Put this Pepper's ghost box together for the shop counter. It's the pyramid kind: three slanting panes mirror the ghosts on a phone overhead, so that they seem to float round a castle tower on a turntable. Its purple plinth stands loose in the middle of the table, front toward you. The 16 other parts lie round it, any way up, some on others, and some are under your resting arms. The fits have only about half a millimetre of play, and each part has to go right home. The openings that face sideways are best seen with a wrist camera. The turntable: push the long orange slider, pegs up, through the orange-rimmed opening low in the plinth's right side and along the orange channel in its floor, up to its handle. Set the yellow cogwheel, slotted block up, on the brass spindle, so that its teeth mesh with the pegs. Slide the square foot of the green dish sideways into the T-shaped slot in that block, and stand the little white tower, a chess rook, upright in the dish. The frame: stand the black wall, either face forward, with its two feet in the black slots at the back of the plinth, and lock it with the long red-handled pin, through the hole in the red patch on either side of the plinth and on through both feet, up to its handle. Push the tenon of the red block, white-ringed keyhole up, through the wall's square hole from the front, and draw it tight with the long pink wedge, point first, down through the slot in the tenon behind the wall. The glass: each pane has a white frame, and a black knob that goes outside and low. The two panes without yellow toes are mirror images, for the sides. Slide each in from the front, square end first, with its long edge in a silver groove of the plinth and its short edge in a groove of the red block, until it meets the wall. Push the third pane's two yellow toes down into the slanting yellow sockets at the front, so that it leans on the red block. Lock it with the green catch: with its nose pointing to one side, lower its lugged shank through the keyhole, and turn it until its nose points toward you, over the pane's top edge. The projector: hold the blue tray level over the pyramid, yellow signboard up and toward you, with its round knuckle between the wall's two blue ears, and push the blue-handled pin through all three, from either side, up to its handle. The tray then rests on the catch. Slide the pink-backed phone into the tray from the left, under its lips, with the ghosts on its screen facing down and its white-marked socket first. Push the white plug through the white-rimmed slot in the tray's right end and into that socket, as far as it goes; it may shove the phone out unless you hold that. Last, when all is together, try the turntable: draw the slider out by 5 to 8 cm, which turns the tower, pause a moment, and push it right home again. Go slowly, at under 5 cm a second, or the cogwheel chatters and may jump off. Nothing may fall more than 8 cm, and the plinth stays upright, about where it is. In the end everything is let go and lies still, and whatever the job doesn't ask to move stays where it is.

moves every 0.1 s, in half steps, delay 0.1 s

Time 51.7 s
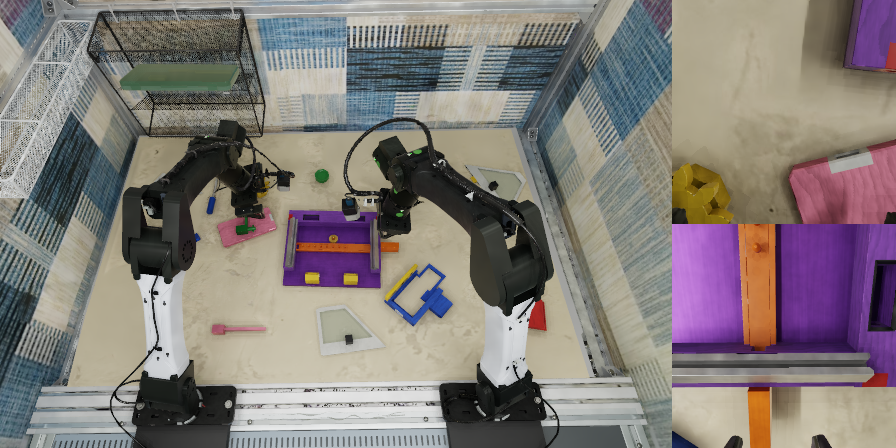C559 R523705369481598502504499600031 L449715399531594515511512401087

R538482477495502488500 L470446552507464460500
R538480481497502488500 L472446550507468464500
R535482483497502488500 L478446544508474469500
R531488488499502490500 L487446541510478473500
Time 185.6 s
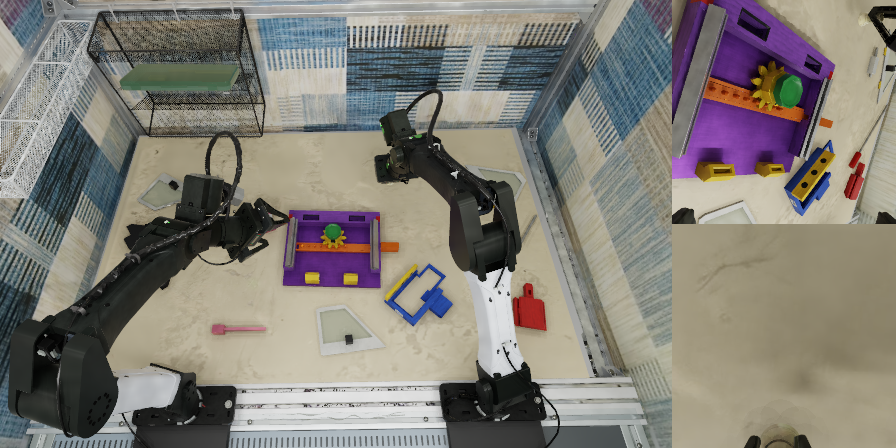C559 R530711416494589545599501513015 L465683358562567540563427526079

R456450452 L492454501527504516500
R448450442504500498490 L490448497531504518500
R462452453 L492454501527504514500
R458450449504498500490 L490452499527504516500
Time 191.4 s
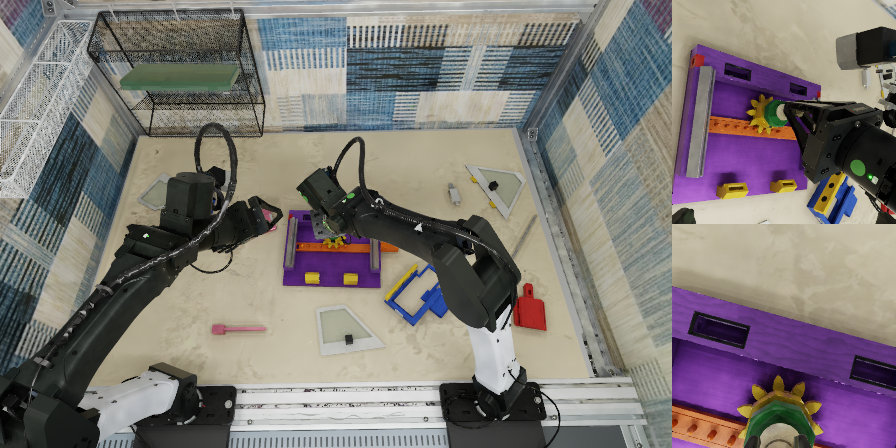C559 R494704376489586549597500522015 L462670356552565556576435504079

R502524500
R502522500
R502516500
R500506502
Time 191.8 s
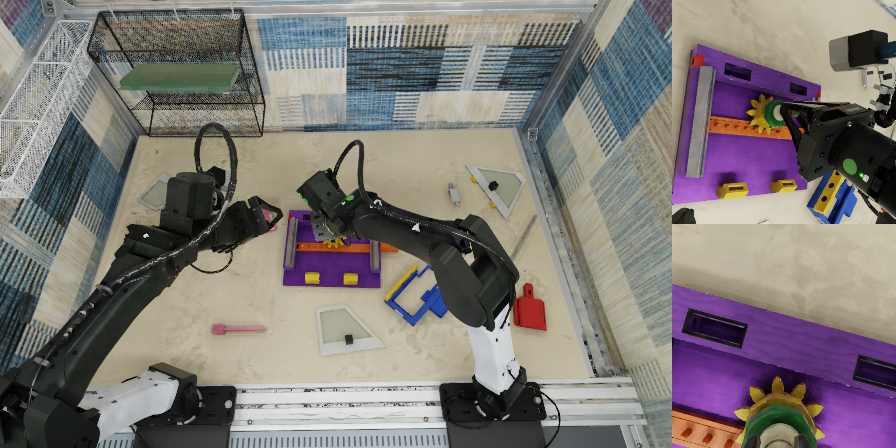C559 R494706376489587549597499522015 L462670356552565556576435504079

R502502500
hold
hold
R502502500500502498518
R502502500500502498518
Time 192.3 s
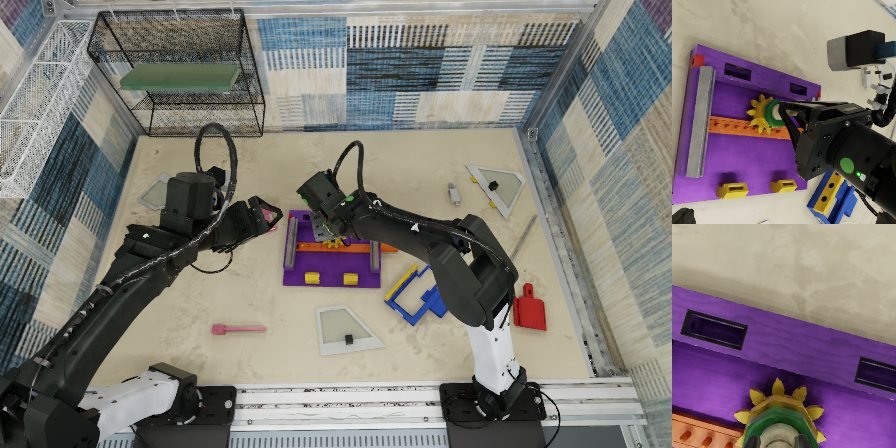C559 R494706377489587549597499522016 L462670356552565556576435504079

R502502500500500498515
hold
hold
hold
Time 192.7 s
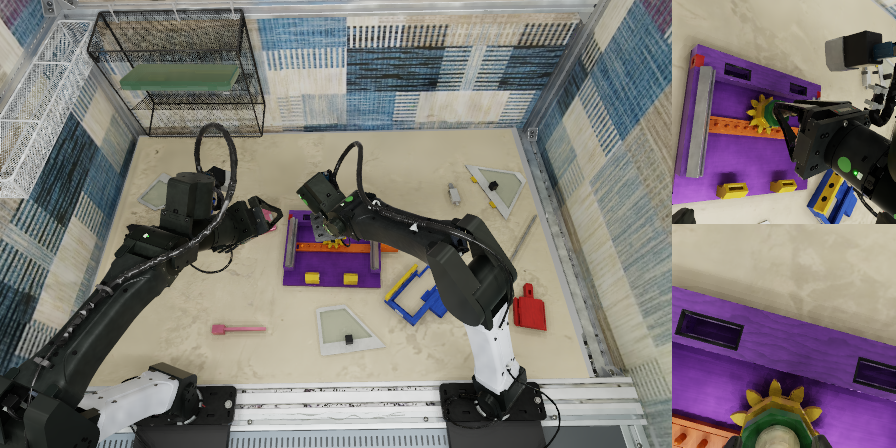C559 R494707377490587549598499522031 L462670356552565556576435504079

R501472486 L487506515501502512514
R504448474500500502500 L472512530502504522514
R516422481495500508500 L459520541503508534508
R525394494491502513500 L449524542505512542500
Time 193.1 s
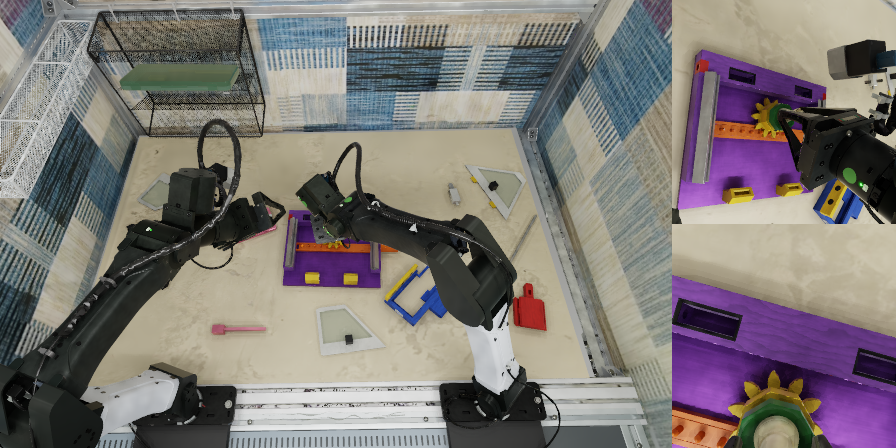C559 R495707375491587548597497523031 L462670358551566555578437503092

R524388506491502517500 L456522529503514538500
R530388524486502525500 L456524523501516536500
R540402529480500527500 L454524518499516536500
R546406532476498528500 L452526522497516538500
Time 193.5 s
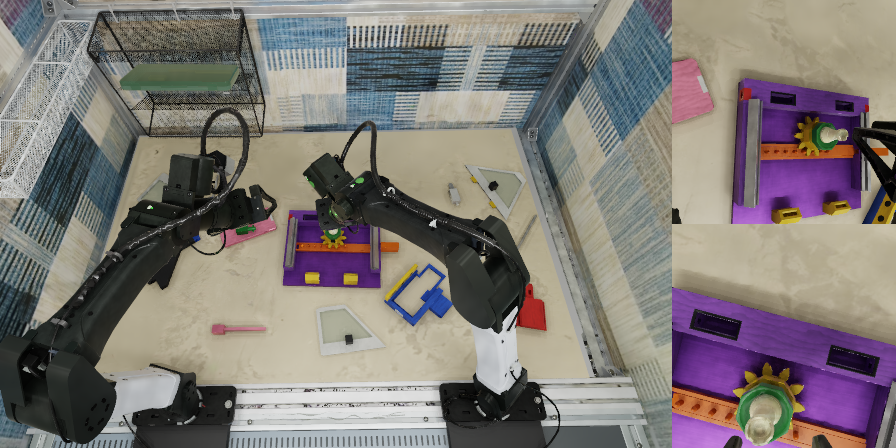C559 R498695377487589543598504521031 L455673366541574554588453498092

R546404526476496530500 L450528522495518538500
R541412515475492532500 L448530520495520538500
R540424505473490532500 L447530516493520538500
R525452494476490524500 L461524507494518530500
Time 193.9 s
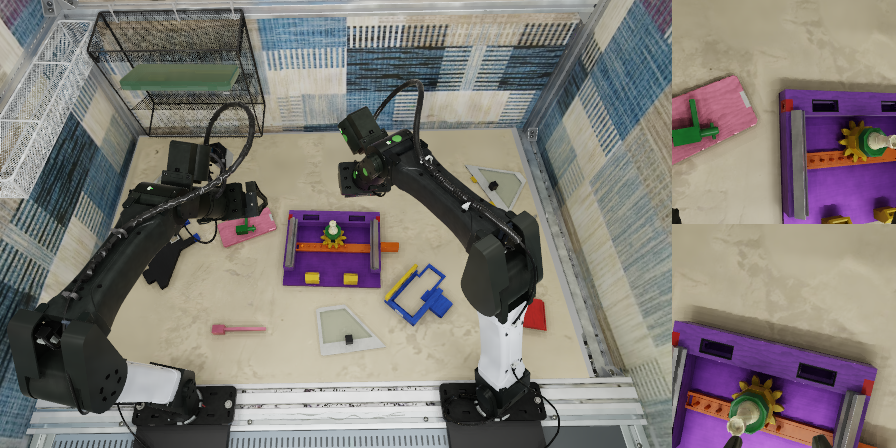C559 R507681386476590537597519517031 L448677371531580551594468492092

R525452490478490524500 L461522505492518527500
R529450488478490526500 L459524505492520527500
R537434495479492532500 L451528510490520531500
R528442496486494527500 L461524505490516525500
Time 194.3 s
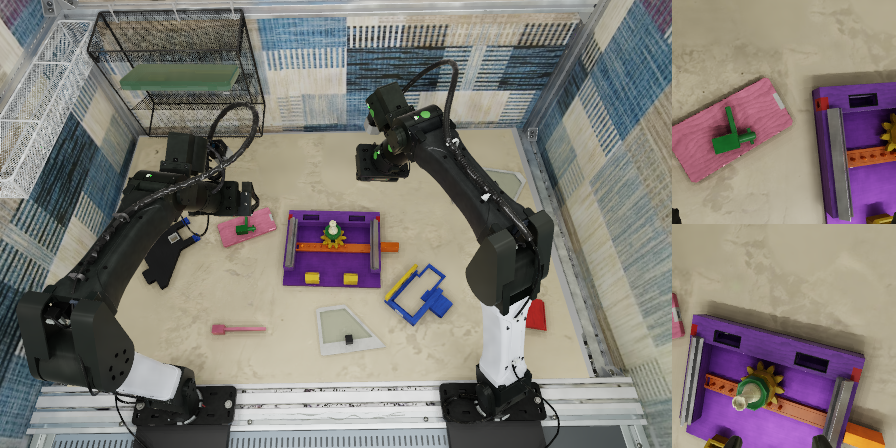C559 R514673388466590529594530516031 L443679374524585547597480485092

R515464489488494519500 L452530504486522529500
R494486479491492511500 L439534507483526535500
R484492479493490509500 L423542512479532538500
R485490487495492508500 L419550508475536540500
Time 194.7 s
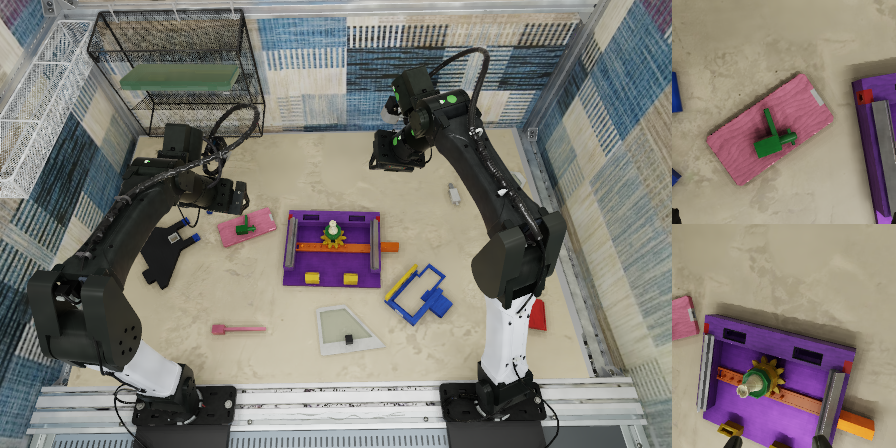C559 R519669389461588527592537514031 L436683378516589542597493477092

R487490489497494508500 L418552498471540540500
R487490491497494508500 L420550492469544538500
R489490493499496508500 L419548486467546534500
R490490495500496506500 L419548484463546531500
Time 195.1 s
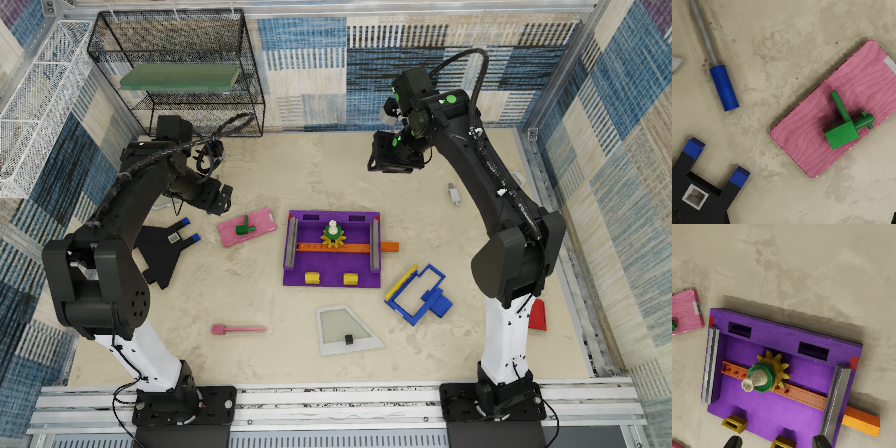C559 R518669388459588524591539515031 L423690382505595530592508462092

R494492498 L420548478462546527500
R498492500 L422550474460548525500
L446536468467536517500
L453532466467534513500
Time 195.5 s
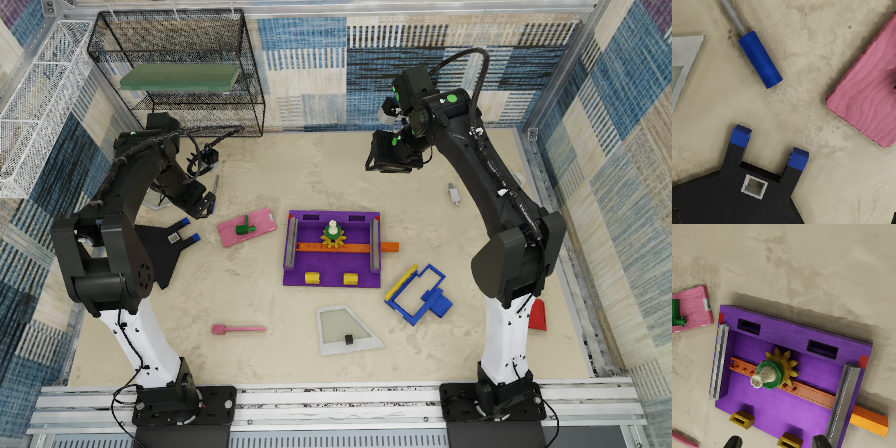C559 R517668387457587523590541516031 L411696384496598517582513444092

L456528466469532510500
L456528470469532508500
L464526467473522506500
L473524466474520504500
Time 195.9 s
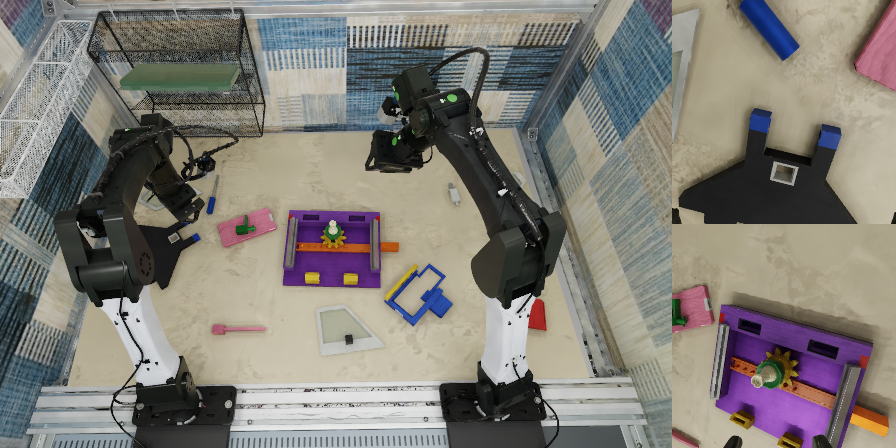C559 R517668387456587523590541516031 L404700384491599509572513432092

L479520466476518502500
L478520470476518500500
L478520470476514500500
L480520468478514500500
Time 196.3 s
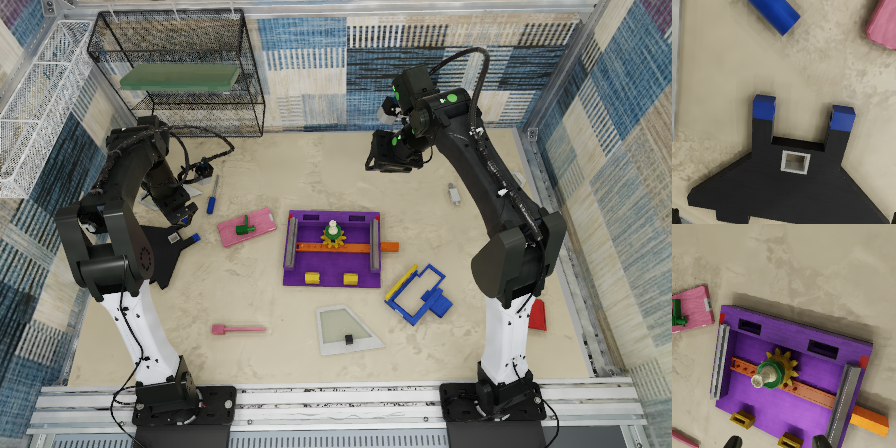C559 R517667387456587523590541516031 L401702383489599504566510426092

L484518469478512500500
L485516467478512498500
L486516469478510498500
L490514469480508498500
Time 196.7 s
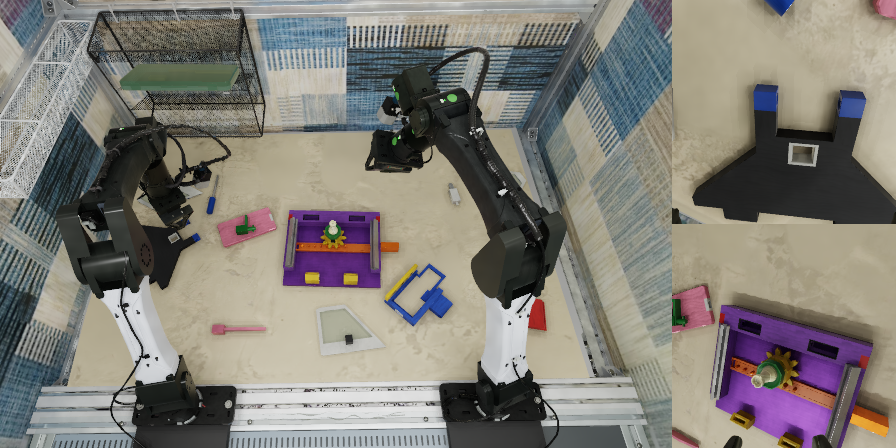C559 R517667387456587523590541516031 L398703382488599501562508422092

L496512470482506497500
L500510472484504497500
L500508474486502497500
L500508474486500497500
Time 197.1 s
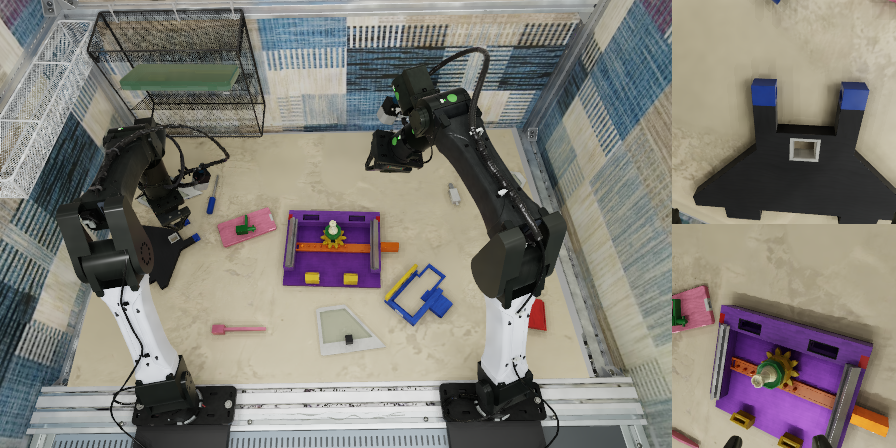C559 R517667387456587523590541516031 L397704382488599499560507421092

L500510474486500497500
L500508476488500497500
L499506484492500497500
L501502490
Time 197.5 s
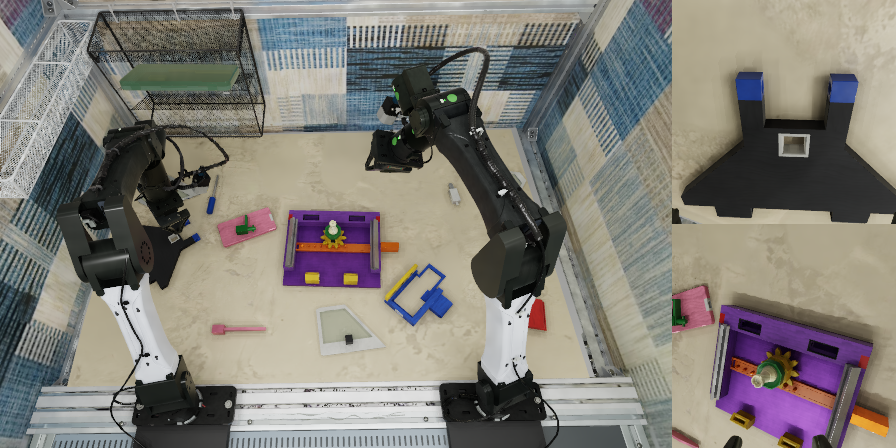C559 R517667387456587523590541516031 L397705379488599495560503420092

L502502494
hold
hold
hold
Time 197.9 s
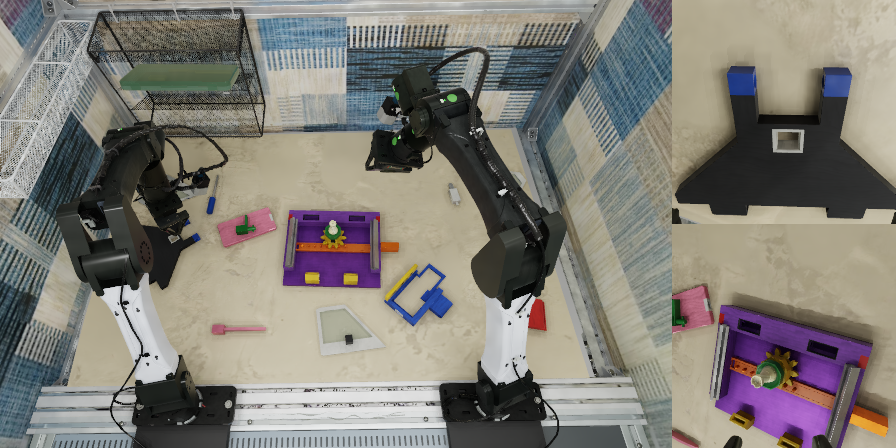C559 R517667387457587524590541516031 L397705379489599493560501420092

L498530500
L496554500
L496552500
L494552506
L493548511506500500500
